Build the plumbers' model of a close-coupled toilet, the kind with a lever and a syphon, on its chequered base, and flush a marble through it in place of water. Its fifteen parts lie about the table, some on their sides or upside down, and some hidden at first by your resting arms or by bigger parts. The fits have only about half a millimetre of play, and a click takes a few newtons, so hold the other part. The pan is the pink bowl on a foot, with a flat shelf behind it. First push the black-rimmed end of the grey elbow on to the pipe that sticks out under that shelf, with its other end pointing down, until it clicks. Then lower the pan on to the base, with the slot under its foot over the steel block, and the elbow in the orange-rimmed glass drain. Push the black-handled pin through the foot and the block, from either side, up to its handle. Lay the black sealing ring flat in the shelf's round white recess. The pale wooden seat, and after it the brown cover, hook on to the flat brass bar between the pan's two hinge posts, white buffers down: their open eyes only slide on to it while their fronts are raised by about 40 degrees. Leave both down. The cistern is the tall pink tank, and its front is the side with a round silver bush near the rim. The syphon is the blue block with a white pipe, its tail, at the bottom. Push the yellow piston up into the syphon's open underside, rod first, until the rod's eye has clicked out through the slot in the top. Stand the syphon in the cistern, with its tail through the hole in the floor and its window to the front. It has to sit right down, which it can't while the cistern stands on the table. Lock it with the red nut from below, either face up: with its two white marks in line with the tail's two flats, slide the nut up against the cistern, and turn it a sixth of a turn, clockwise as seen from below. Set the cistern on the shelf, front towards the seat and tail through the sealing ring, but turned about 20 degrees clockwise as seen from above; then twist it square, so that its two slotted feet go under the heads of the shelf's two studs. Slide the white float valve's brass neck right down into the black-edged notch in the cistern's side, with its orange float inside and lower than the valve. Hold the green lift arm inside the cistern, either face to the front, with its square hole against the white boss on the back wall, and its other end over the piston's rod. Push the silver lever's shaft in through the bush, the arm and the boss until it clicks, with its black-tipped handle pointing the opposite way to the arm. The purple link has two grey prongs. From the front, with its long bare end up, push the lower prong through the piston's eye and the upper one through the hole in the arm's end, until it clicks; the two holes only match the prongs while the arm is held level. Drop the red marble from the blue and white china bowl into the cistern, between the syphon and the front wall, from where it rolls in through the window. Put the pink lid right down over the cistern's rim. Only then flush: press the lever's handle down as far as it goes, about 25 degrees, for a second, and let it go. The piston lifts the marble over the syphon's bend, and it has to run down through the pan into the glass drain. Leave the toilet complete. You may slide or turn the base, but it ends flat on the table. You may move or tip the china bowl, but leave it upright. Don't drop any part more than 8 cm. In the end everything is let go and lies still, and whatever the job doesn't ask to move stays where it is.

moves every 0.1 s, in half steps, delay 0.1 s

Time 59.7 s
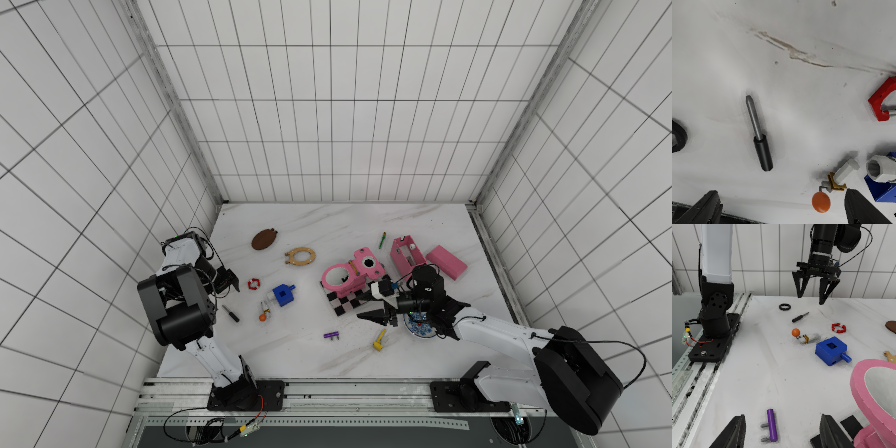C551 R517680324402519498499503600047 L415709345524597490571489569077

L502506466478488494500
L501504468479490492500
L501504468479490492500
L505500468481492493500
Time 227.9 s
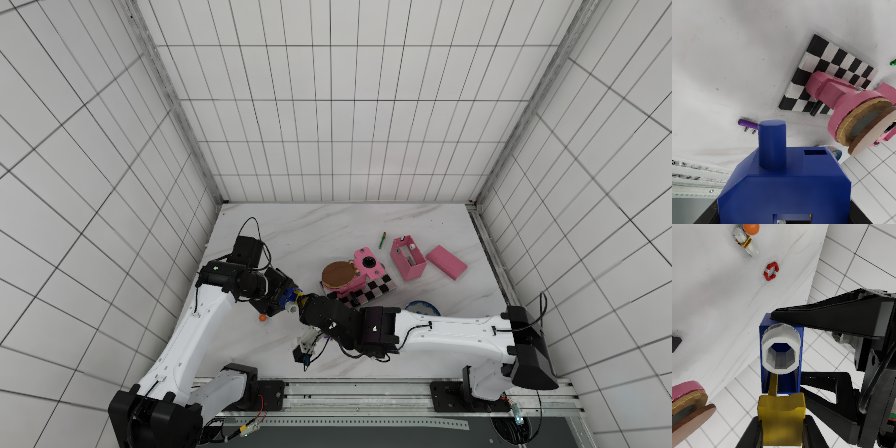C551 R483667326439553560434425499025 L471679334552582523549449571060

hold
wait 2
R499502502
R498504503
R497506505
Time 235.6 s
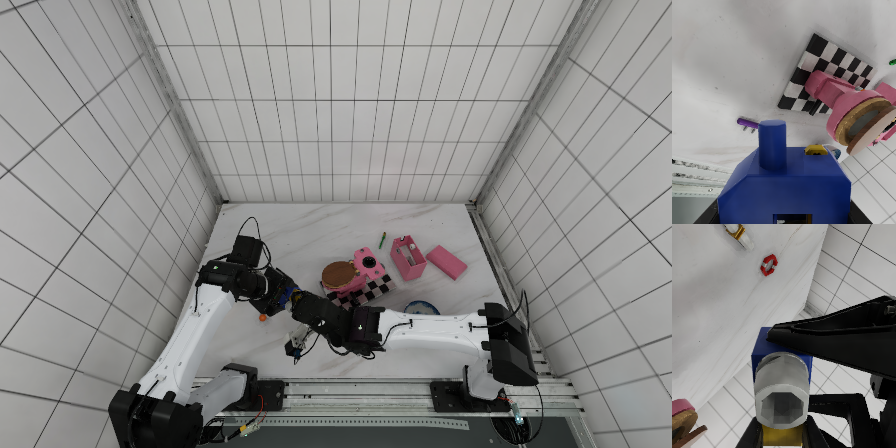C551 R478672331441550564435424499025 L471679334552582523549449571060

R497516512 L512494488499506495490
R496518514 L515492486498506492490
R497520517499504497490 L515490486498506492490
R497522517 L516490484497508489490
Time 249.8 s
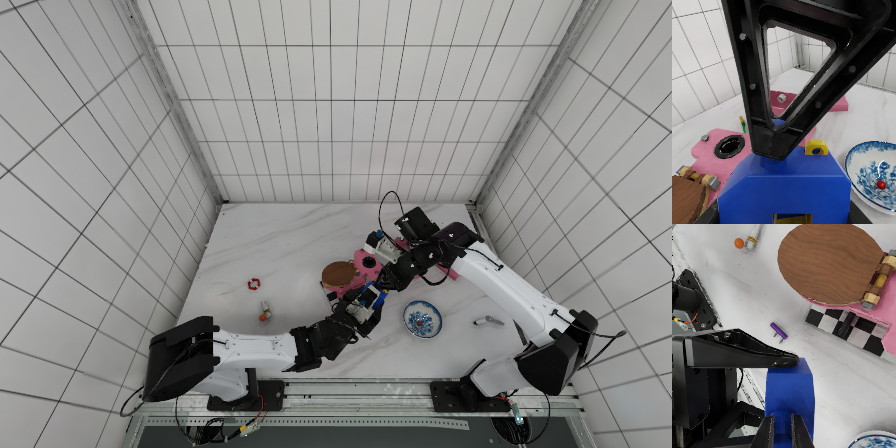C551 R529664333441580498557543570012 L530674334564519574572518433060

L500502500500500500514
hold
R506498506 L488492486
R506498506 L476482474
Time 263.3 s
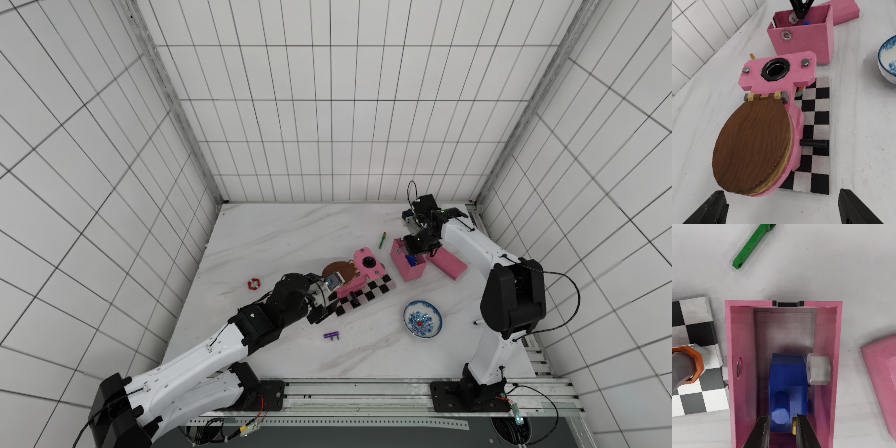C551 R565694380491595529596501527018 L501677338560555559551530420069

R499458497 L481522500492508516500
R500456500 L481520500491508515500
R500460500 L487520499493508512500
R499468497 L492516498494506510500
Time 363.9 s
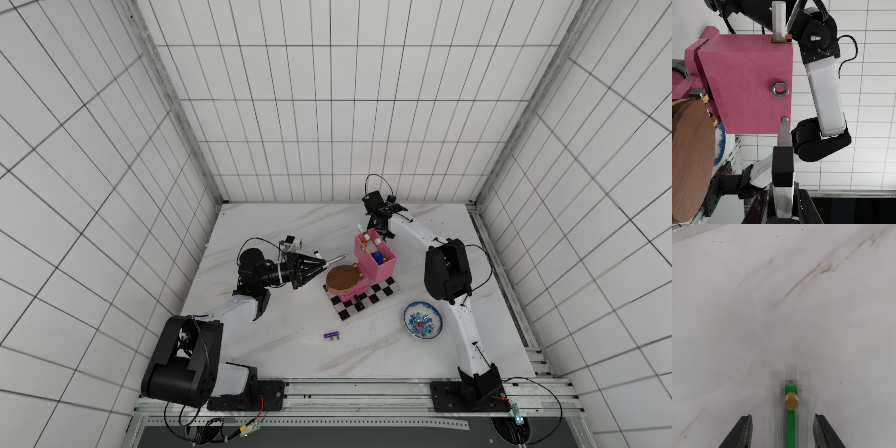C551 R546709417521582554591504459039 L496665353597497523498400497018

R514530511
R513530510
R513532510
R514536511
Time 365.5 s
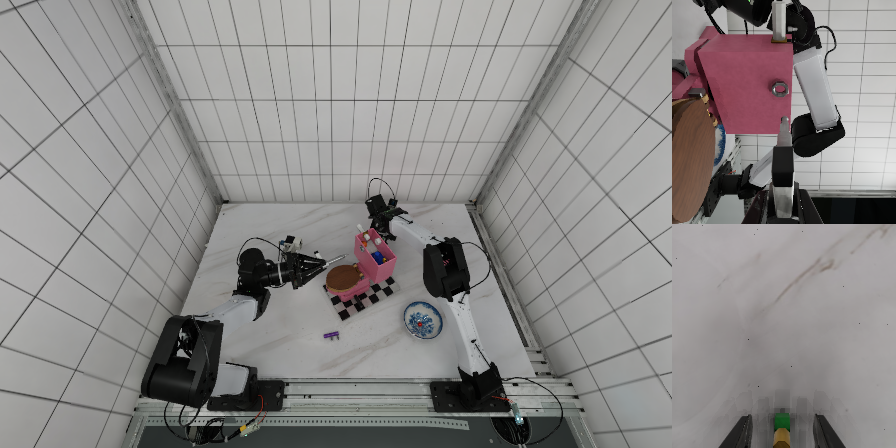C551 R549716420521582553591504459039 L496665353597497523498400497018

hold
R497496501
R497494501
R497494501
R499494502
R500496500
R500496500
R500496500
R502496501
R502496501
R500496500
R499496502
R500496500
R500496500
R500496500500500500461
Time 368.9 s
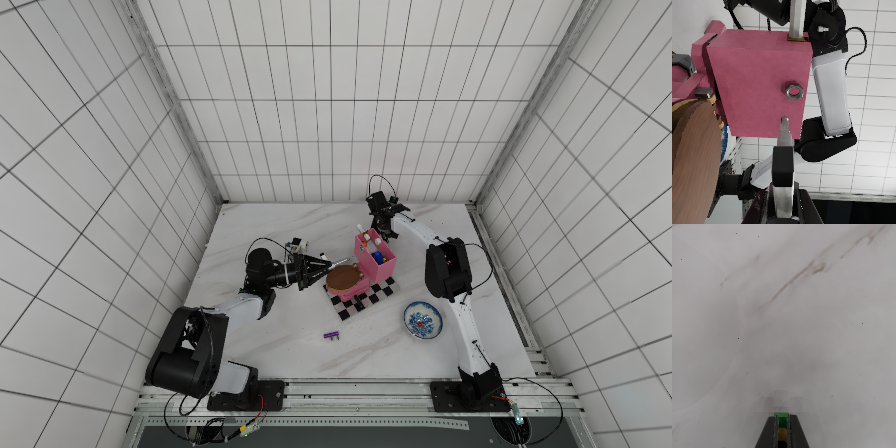C551 R549709418521583552592502461008 L500668354598499522499400501018

R512416456498480496493 L525484524508498498490
R514434453494480494493 L517486517508498498490
R515446448491478492493 L511488513507498500490
R519442437487474490493 L512488512507498500490
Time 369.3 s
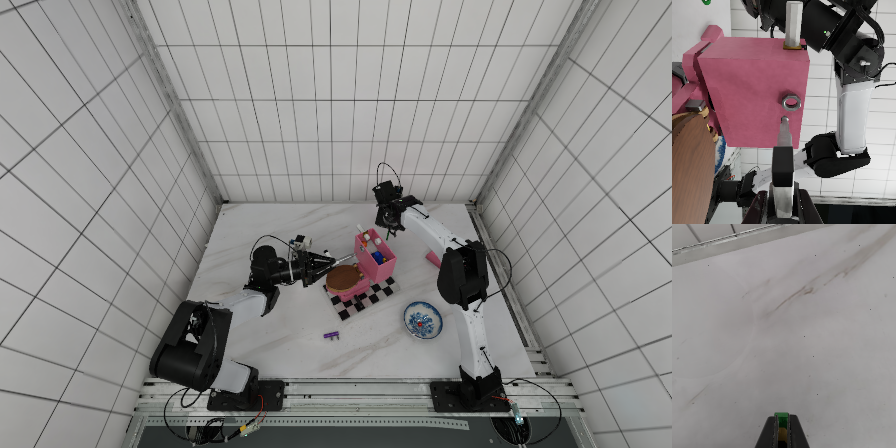C551 R551694413517581556595502469008 L502668356597498523498400500018

R516444449492478493493 L510488511505500499490
R518432450494478494493 L511490509505500499490
R519434449492478493493 L508492510
R523432439491476492493 L506496506
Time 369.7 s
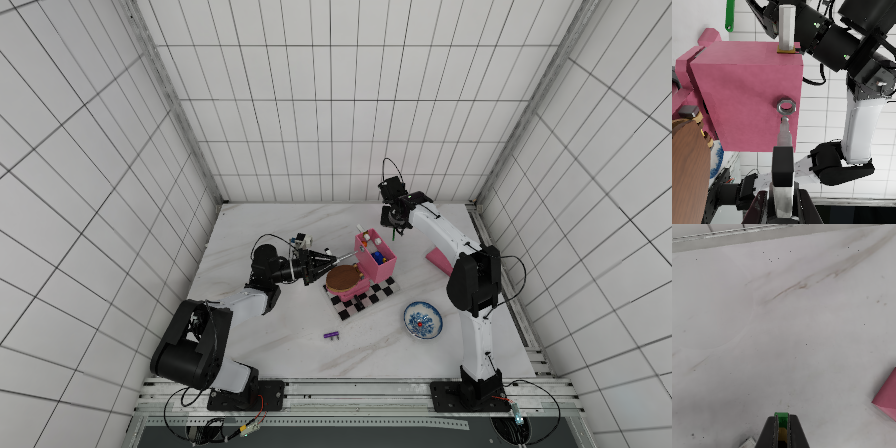C551 R552684406514582555598498479008 L503666357597498523498400498018

R519446449492480493493 L502498504
R519438449494480494493
R519434446492478493493
R521428442492476493493
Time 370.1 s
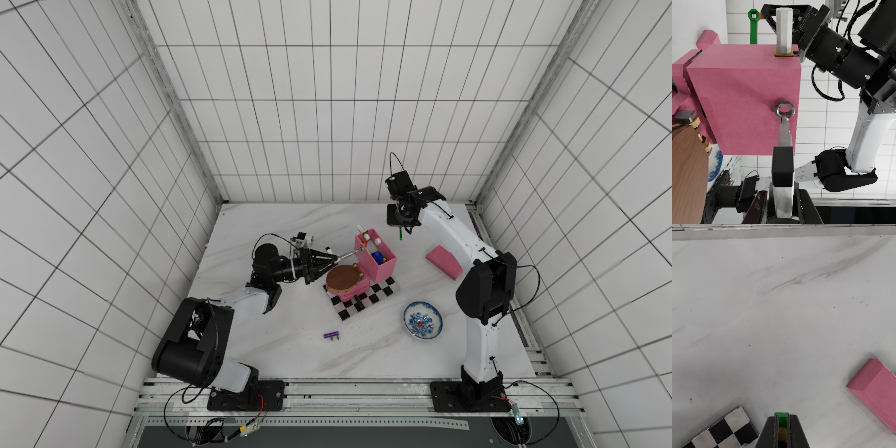C551 R555676399511584554599494488008 L504666357597497523498400497018

R517434452495480497493
R512426449497478498493
R508422444495476497493
R504418439493472496493
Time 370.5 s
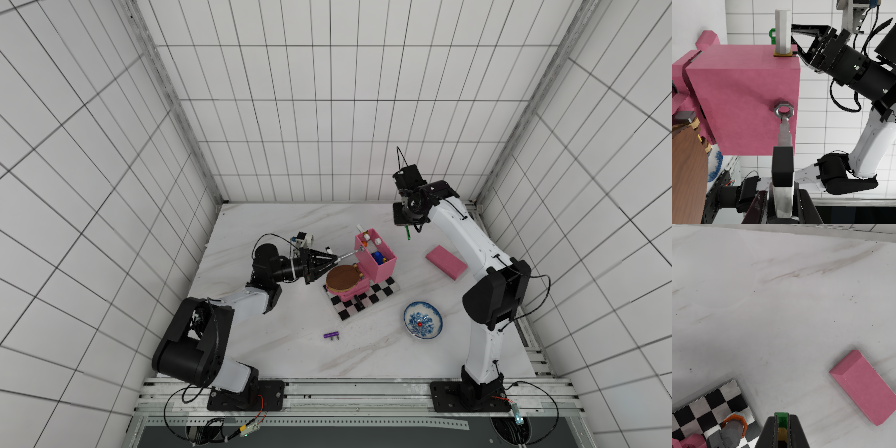C551 R557666393508585552600492497008 L504666357597497523498400497018

R502434445495476497493
R485442440496472500493
R466450436493468500493
R447444433493464503493
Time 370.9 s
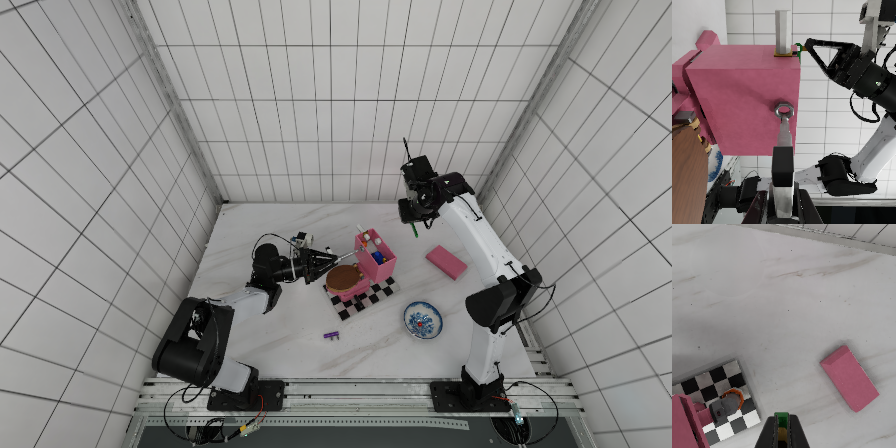C551 R557656387504586552599491508008 L504666357597497523498400497018

R451454445495470504493
R441478451494472506493
R433500455491472507493
R415500456492470509493
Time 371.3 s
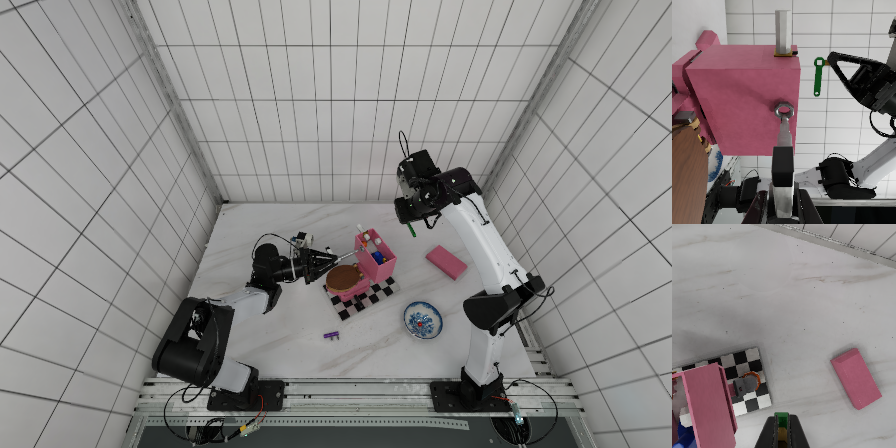C551 R550648380495585552598493521008 L504666357597497523498400497018

R426498465495474509493
R429496471497476510493
R433506479496478507493
R432510480496480507493
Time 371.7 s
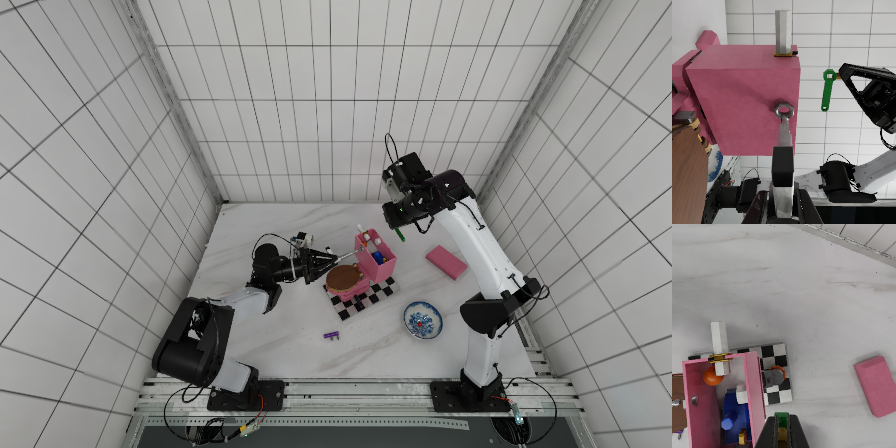C551 R540646374485585550595498532008 L504666357597497523498400497018

R436512483494480506493
R445514486494484506493
R462512493495488504493
R471520494496490502493
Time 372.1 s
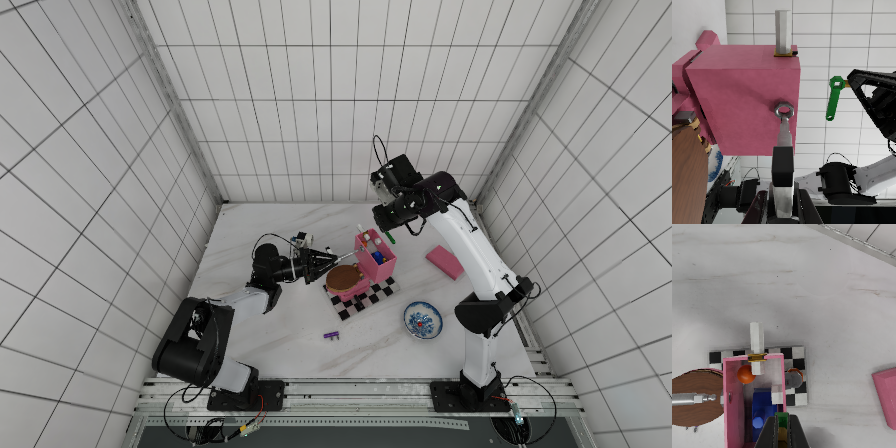C551 R532646372479585548592501539008 L504666357597497523498400497018

R476526497496492502493
R476530497496492502493
R477522496500492504493
R477508496505492508493
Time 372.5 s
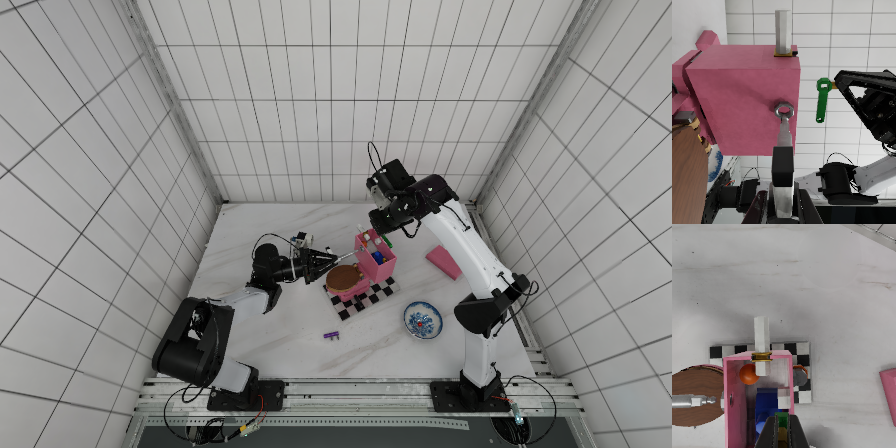C551 R531651371480587544592501540008 L504666357597497523498400497018

R478500494507492509493
R480492495508492510493
R481488496507494509493
R483488497508494507493
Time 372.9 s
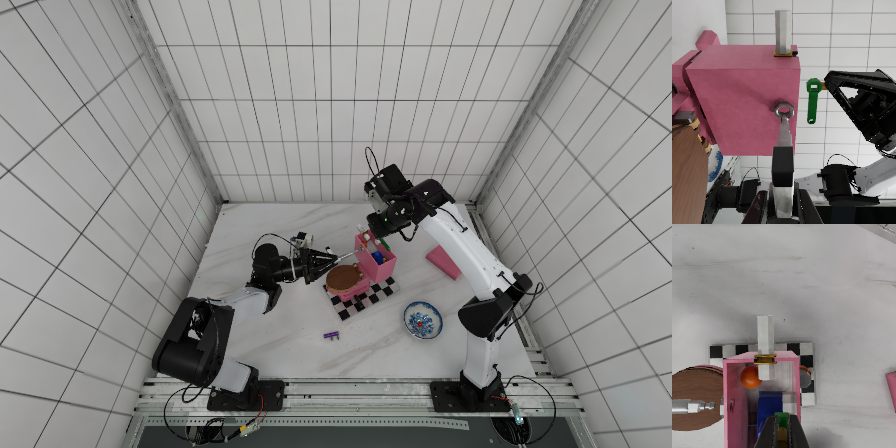C551 R530654371479587544591501541008 L504666357597497523498400497018

R484488495506494506493
R487490495506494506493
R488490493504494505493
R490490494504496505493
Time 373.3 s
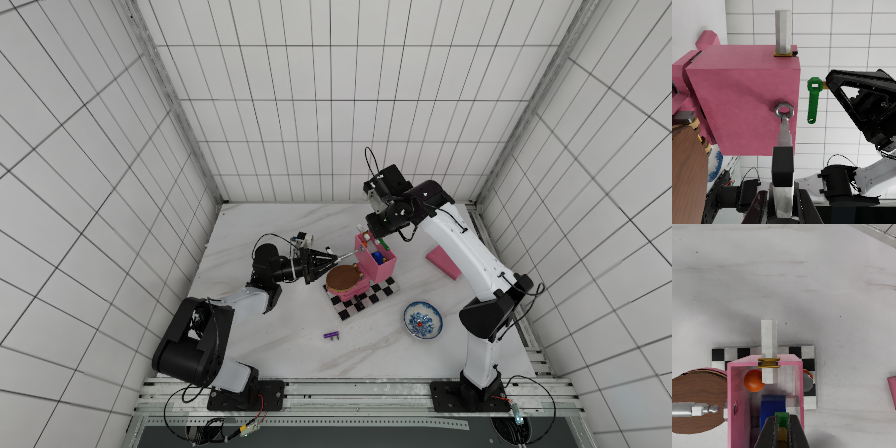C551 R529654371478586545591502542008 L504666357597497523498400497018

R492490498
R497496498
hold
R500504500
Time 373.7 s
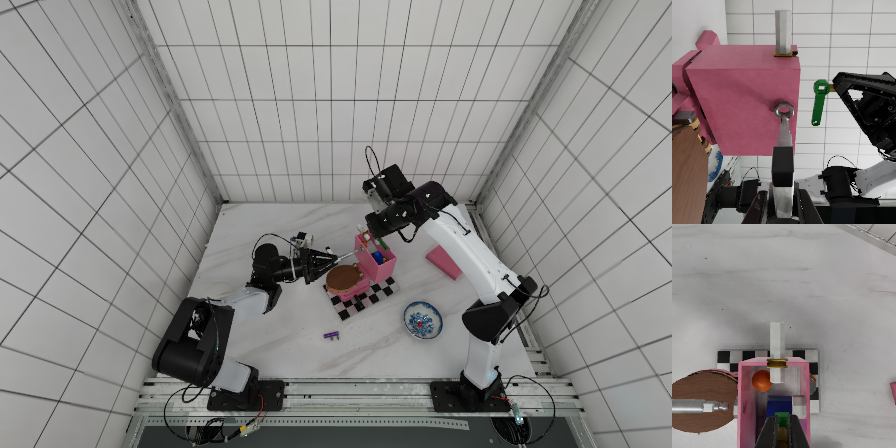C551 R528652371475585546590503543008 L504666357597497523498400497018

hold
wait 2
R503516502 L503500499
R505528503 L504500500
R505536503 L504500500
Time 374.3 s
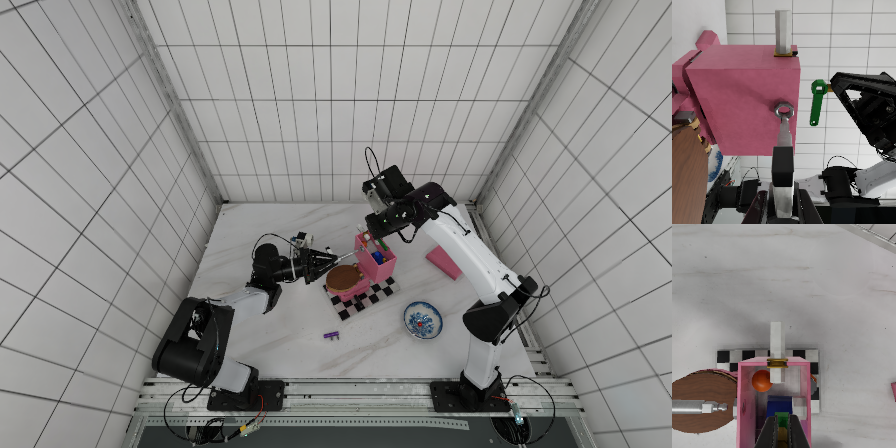C551 R528654370475586546590503543008 L504666357597497523498400497018

R502526508
R500516512507500504493
R500510512507500504493
R501508510507500504493
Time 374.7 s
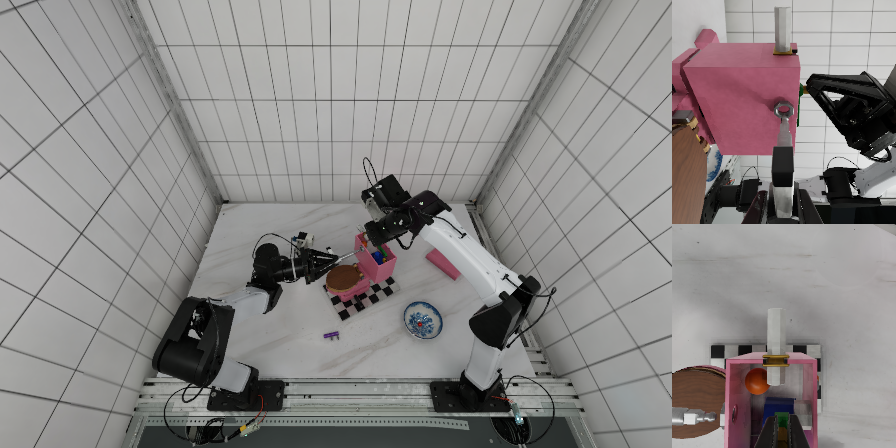C551 R528660370476586544590502544008 L504666357597497523498400497018

R503506511505500503493
R504504509
R505504508
R504506505
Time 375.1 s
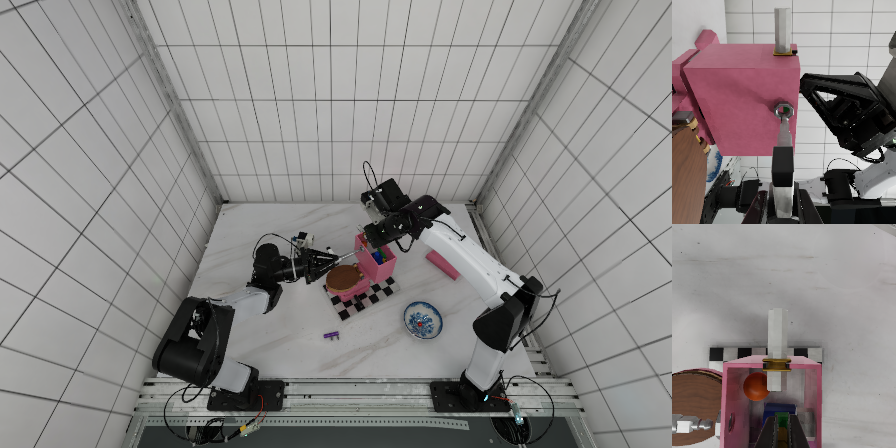C551 R528662370475586545589502545008 L504666357597497523498400497018

R504504505
R504500505
R506496506
R507496504
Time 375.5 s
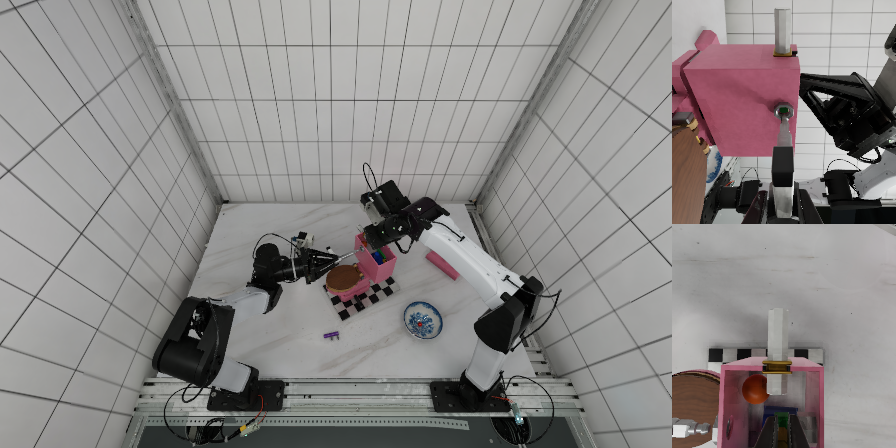C551 R528663370475585546589502545008 L504666357597497523498400497018

R507498504
R505498503
R505498503
R505498503
R505500503
R503500502
hold
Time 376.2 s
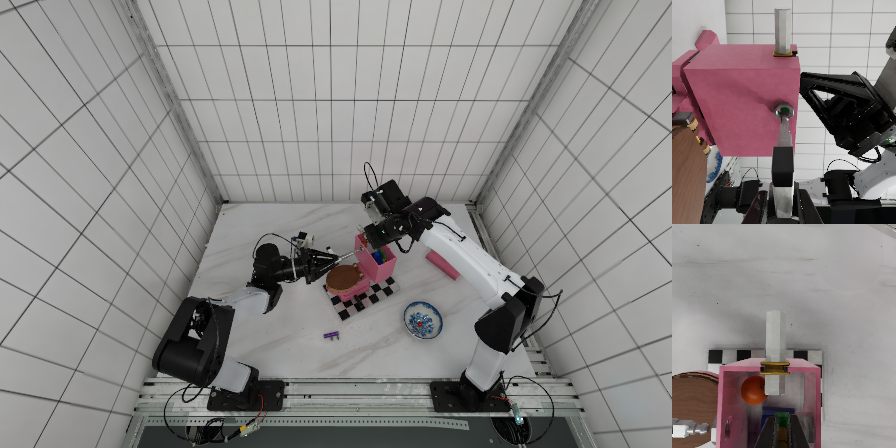C551 R528663371475585546589502545008 L504666357597497523498400497018

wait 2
L500500500502500501490
R501500498 L502500501
L502500501
L503500502
L502502504
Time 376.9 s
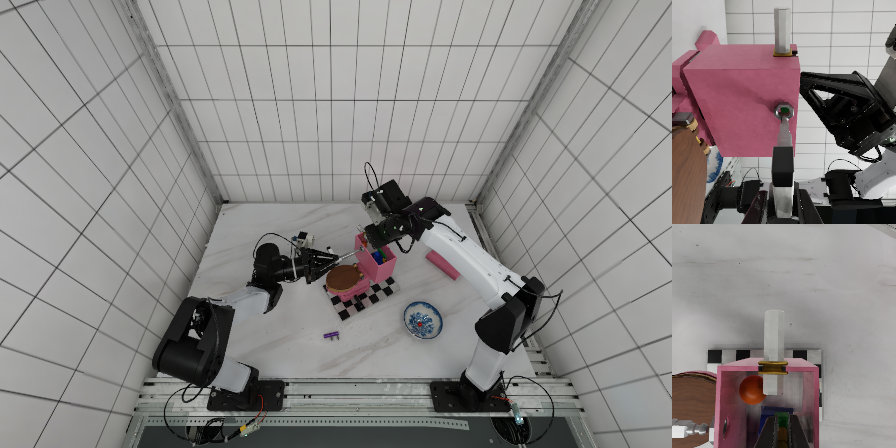C551 R528663371475585546590502545008 L505666358597497523498400496018

L504502505
L504500505
L505498503
L505498503
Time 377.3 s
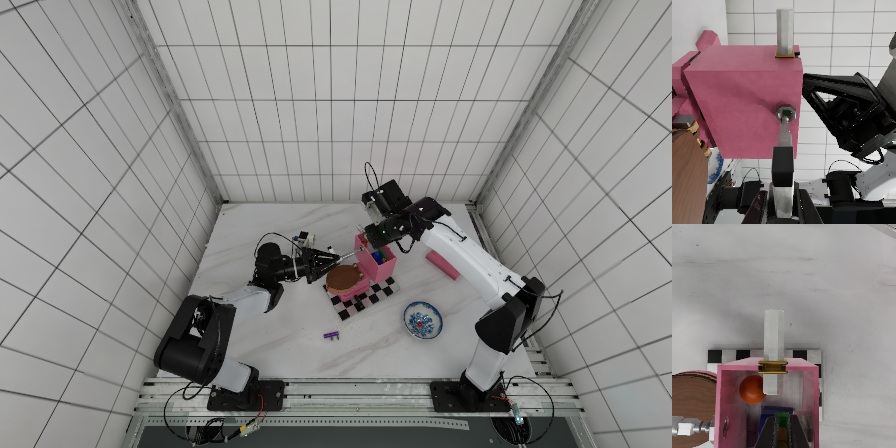C551 R528663371475585546590502545008 L505666358597498523498400497018

L505500503
L504500505
L504500505
L502500504
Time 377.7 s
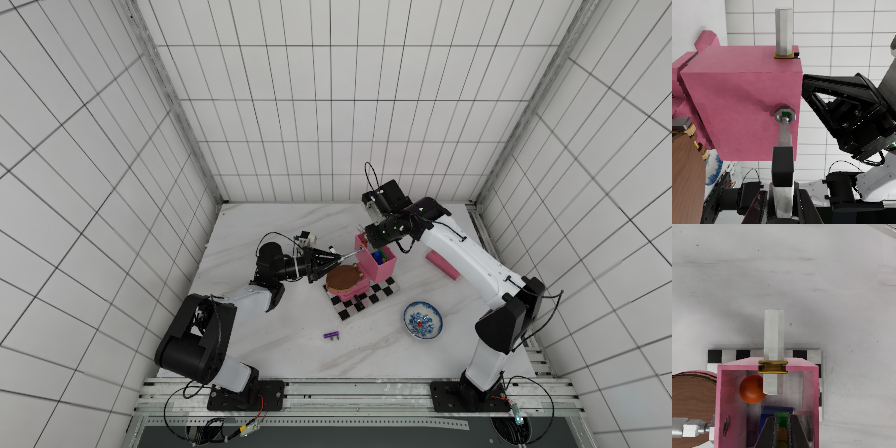C551 R528663371475585546590502545008 L506666358597498523498400496018

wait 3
L502498501
L505498503
L507498504
L508500507
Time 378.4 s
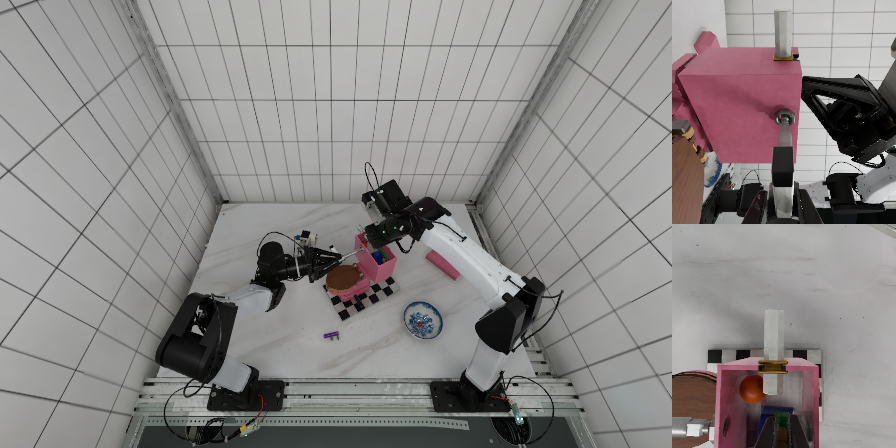C551 R528663371475585546590502545008 L507666359597498523498400496018

L509500505
L509500505
L509498505
L508500507
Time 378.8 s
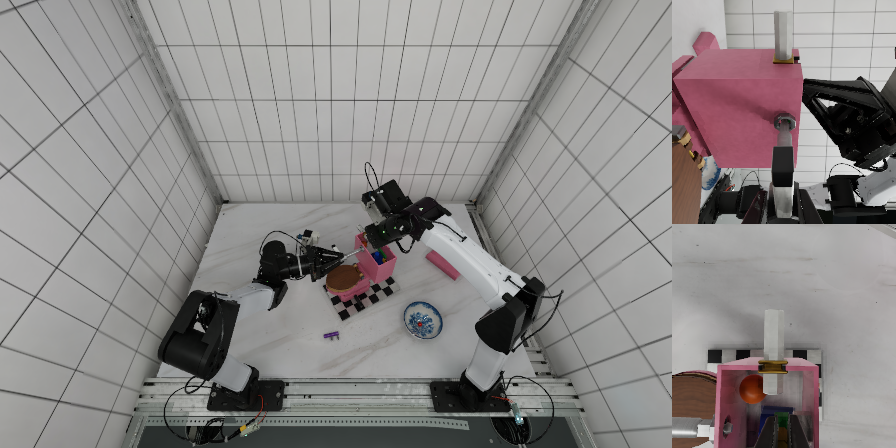C551 R528663371475585546590502545008 L508666359597498523498400496018

L508500507
L509500505
L507500504
L507500504
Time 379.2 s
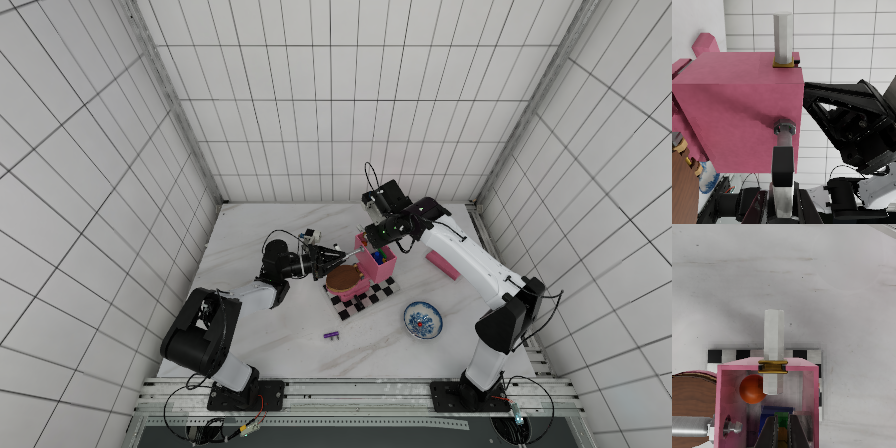C551 R528663371475585546590502545008 L510666360597498523499400496018

L509500505
L509500505
L509500505
L509500505
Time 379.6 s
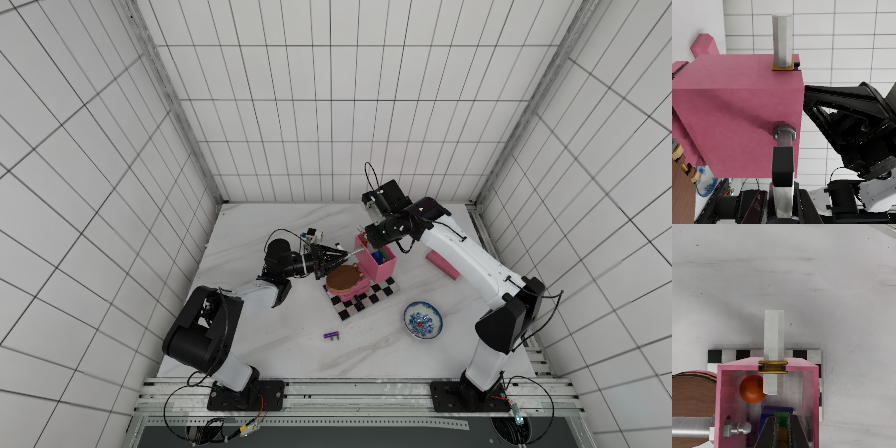C551 R528663371475585546590502545008 L511666361597498523499400496018

L509500505
L509500505
L507500504
L507500504
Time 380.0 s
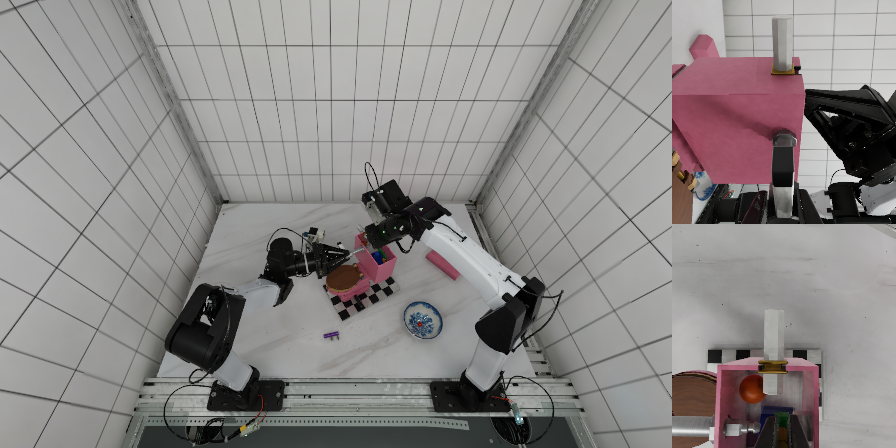C551 R528663371475585546590502545008 L512666362597498523499400496018

L505500503
hold
hold
hold
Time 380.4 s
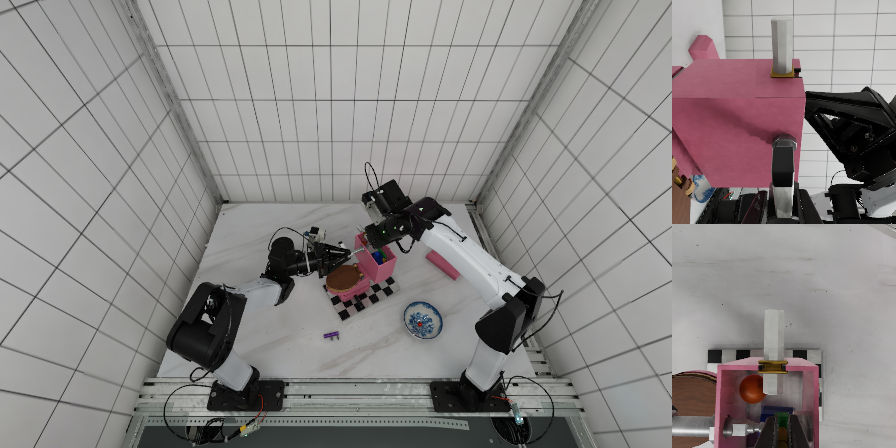C551 R528663371475585546590502545008 L513666362597498523499400496018

hold
R500500500501502503493 L502500501
R500500500500502504493 L503500502
L505500503
R498496503 L505500503
R498496503 L505500503
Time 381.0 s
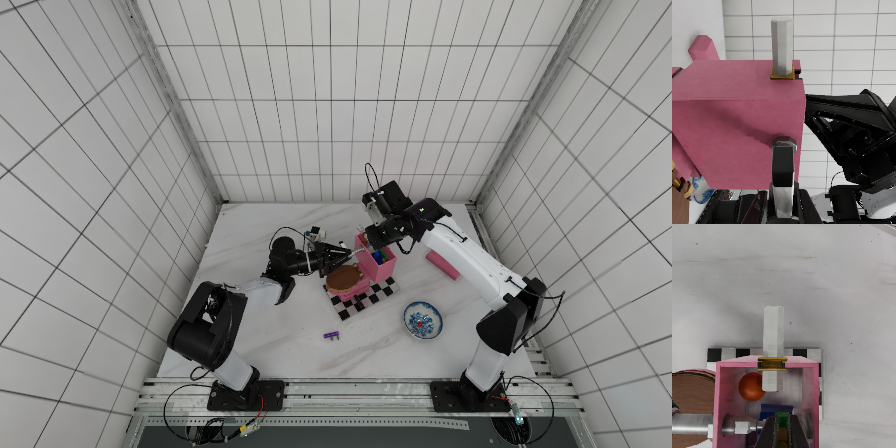C551 R529663370475585546590503544008 L514666363597498523499400496018

R500498504 L505500503
L505500503
L505500503
L505500503
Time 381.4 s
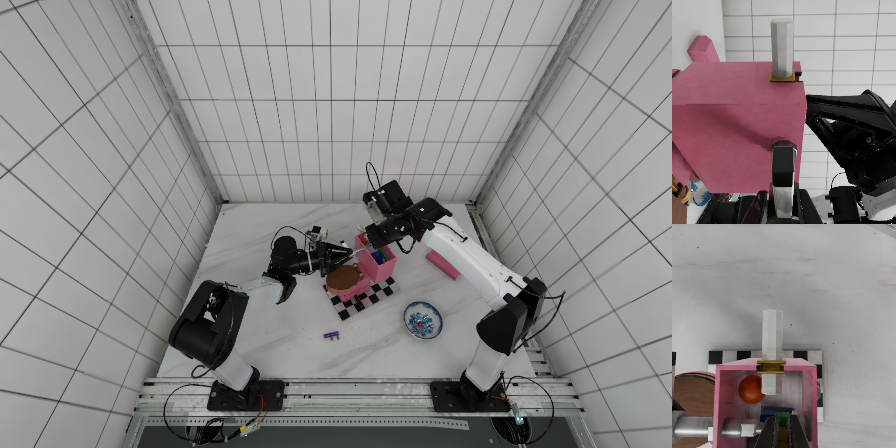C551 R529663371474585547590504544008 L515666363597498523499400496018

L505500503
L505500503
L505500503
L507500504
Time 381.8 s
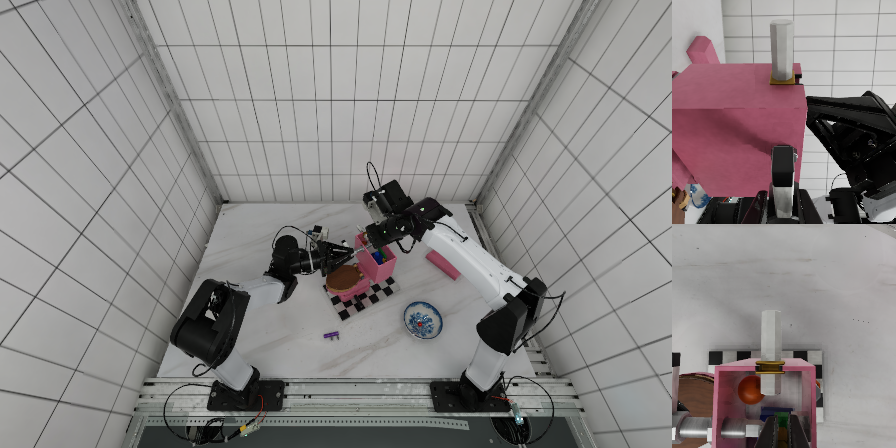C551 R529663371474585547590504543008 L515666364597498523499400496018

L507500504
L507500504
L505500503
L505500503
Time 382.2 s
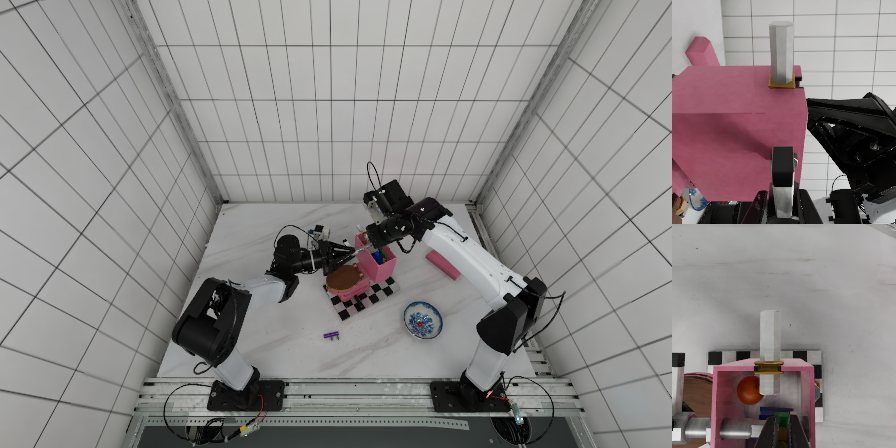C551 R529663371474585547590504543008 L516666364597498523499400496018

L507500504
L507500504
L507500504
L505500503
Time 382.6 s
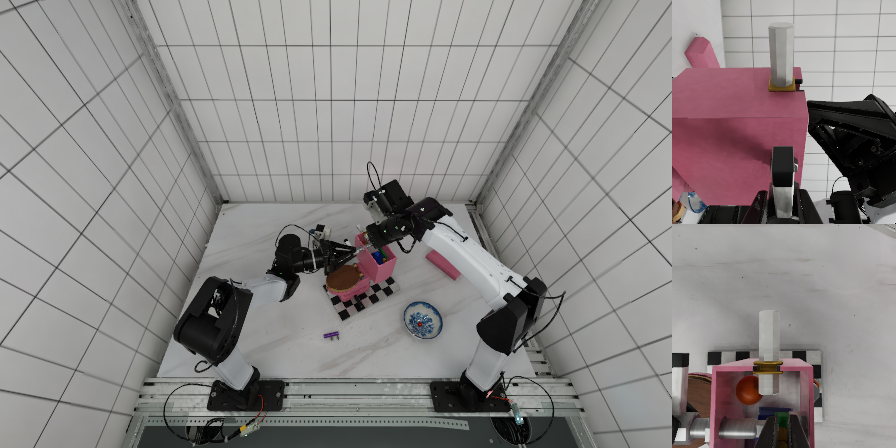C551 R529663371474585547590504543008 L517666365597498523499400496018

hold
hold
hold
R500500500500500500514
R500500500500500500511
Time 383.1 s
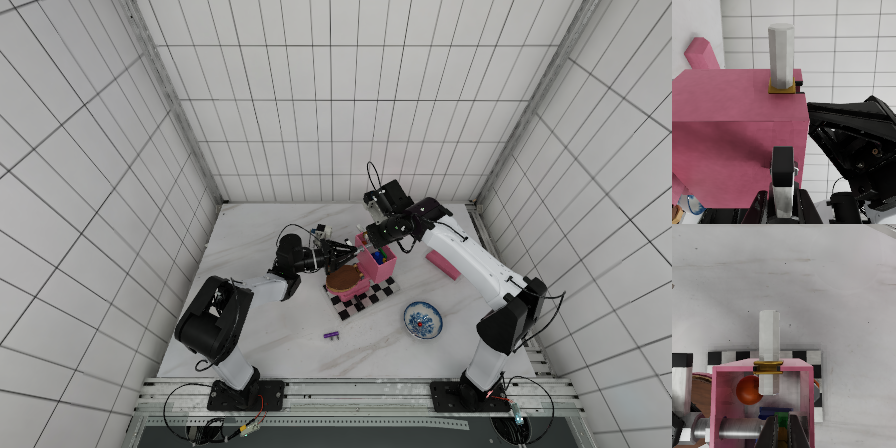C551 R529663371474585547590504543009 L518666365597498523499400496018

R500500500500500500508
hold
hold
hold
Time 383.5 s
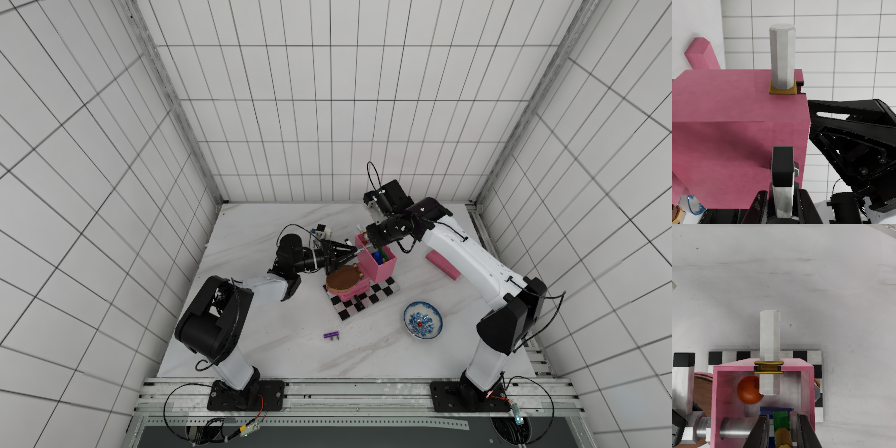C551 R529662371474585547590504543019 L518666365597498523499400496018

R494490487
R486480473
R480486455
R479496441498498496500
R491508445496500495500
R497522451492502493500
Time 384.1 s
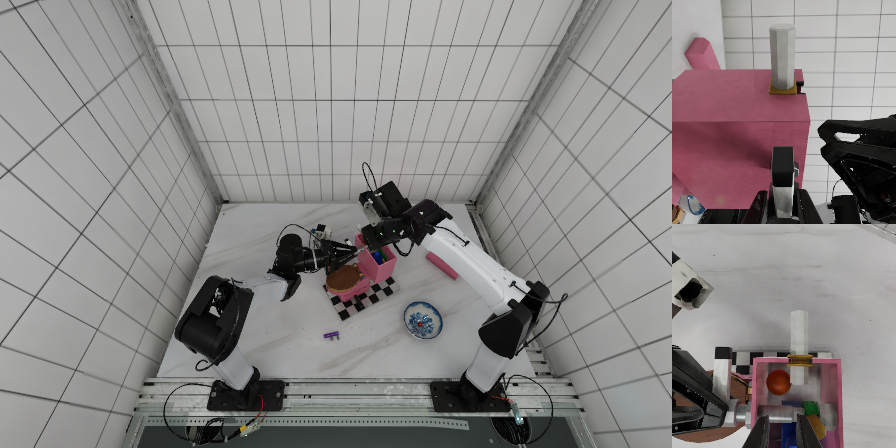C551 R524659366471583548589505545019 L518666365597498523499400496018

R505532461493504491500
R503534464493504491500
R503528467495504492500
R503516479499504495500
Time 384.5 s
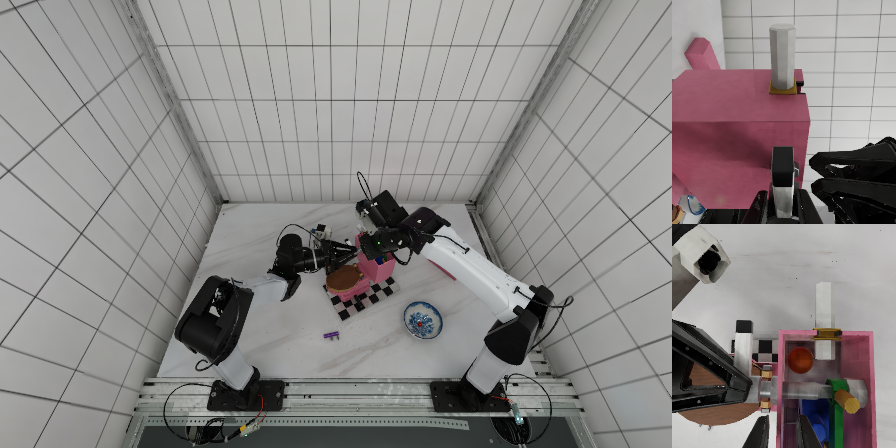C551 R523661361472584546589505545019 L518666365597498523499400496018

R505518487500504496500
R507522492
R506528494
R503528495
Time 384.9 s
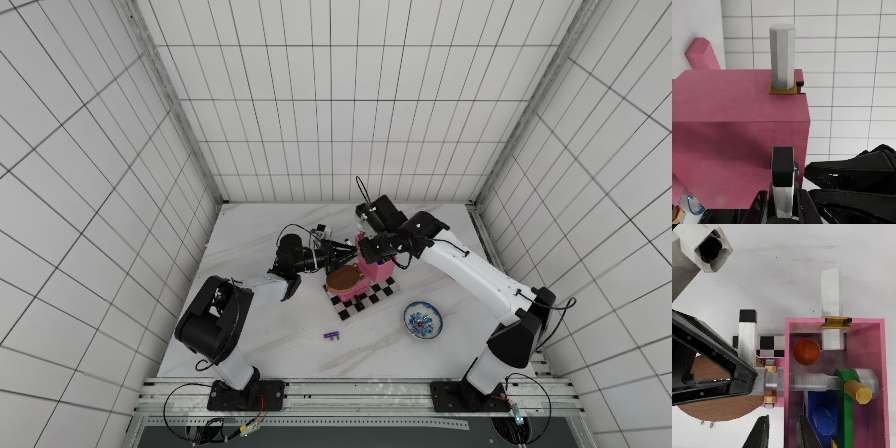C551 R523663359472585546590505544019 L518666365597498523499400496018

R503524495
R503518495
R503510495
R503508495
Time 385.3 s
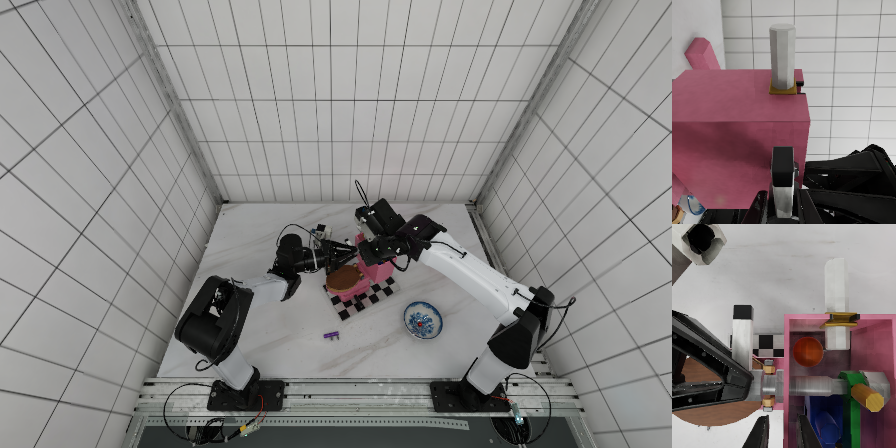C551 R523665359473585545590505544019 L518666365597498523499400496018

R506508494
R507510492
R506508494
R503506495
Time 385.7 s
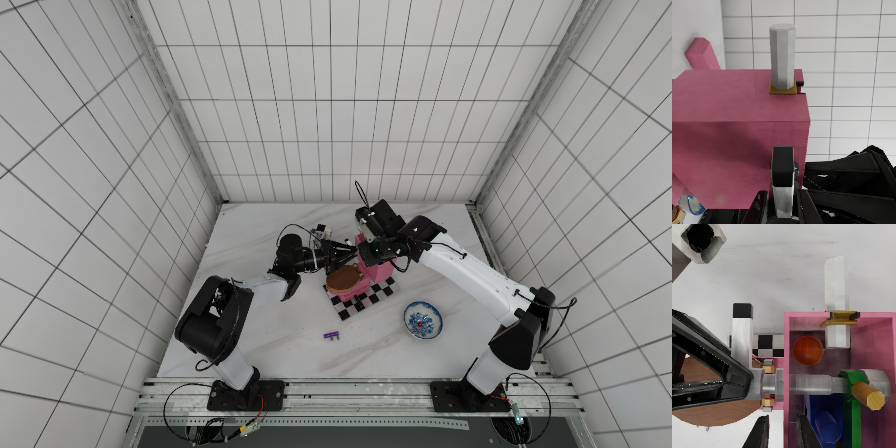C551 R523666359473585546590504544019 L518666365597498523499400496018

hold
hold
hold
hold
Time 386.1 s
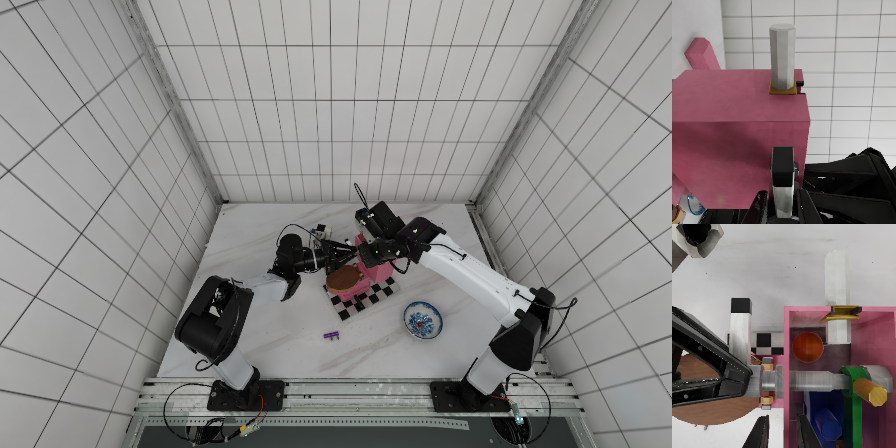C551 R523666358474585546590503544019 L518666365597498523499400496018

hold
R500500500498500499482
R500500500498500499482
R500500500498498499494
hold
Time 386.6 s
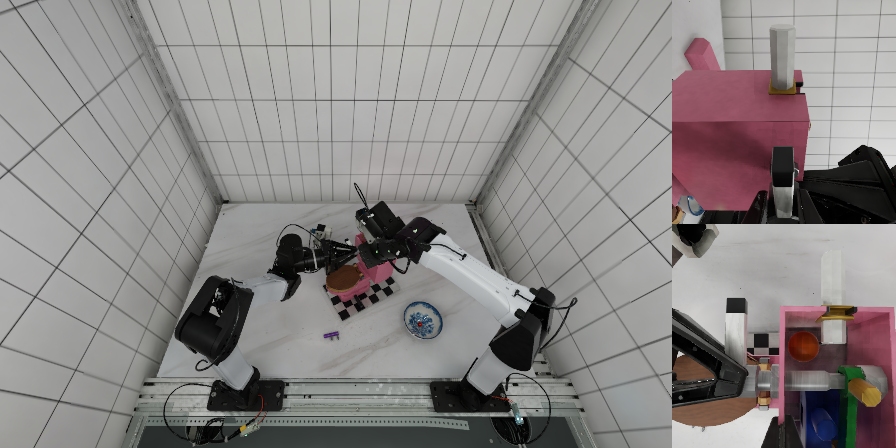C551 R524666359475585547590502543003 L518666365597498523499400496018

hold
hold
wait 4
L503500502499500502490
R497500498 L509500505
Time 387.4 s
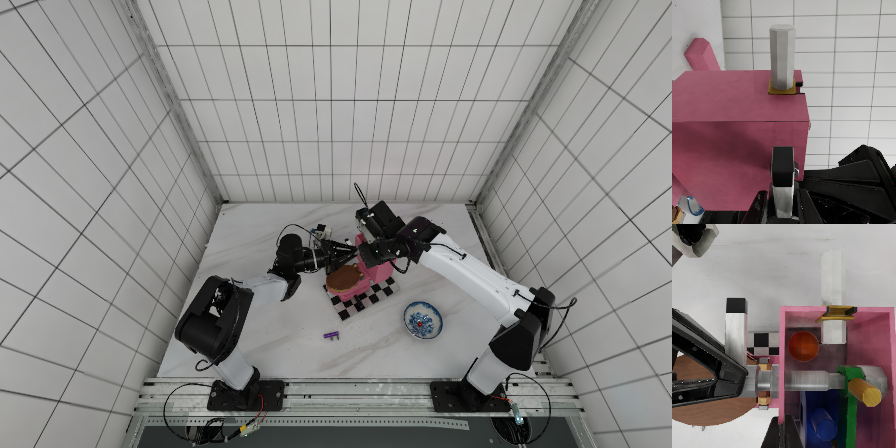C551 R524666359475585546590503543003 L518666365597498523499400496018

R495500497 L512500507
R493500496 L514500508
R490500494 L515500509
R488500493 L518500509
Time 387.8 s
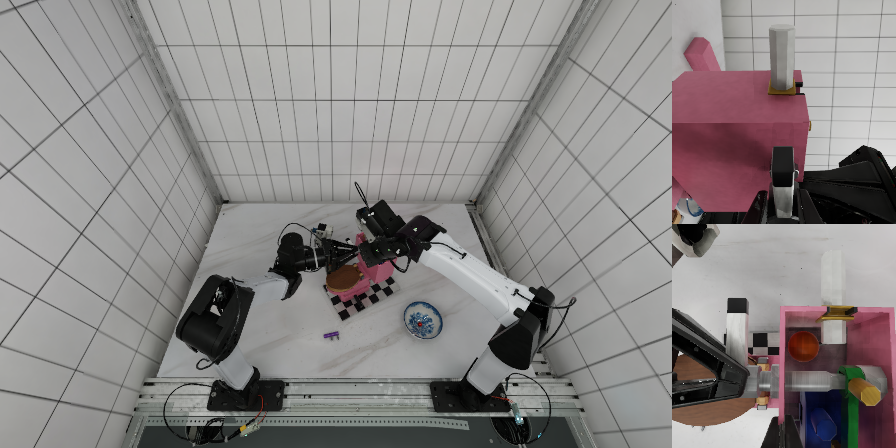C551 R524666359476585546590503543003 L519666366597498523499400497018

R486502492 L516500508
R485502491 L515500507
R483500490 L516500508
R479500488 L518500509
